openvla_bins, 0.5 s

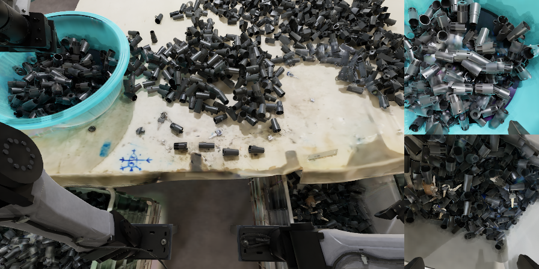R 557 276 546, -2 42 91, 49 80 -36, 87. L -377 -210 445, -20 -7 98, 98 -5 20, 59. Camera 563, -1 -42 -91

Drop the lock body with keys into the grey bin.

124 107 89 128 129 128 255 128 128 128 128 128 128 167
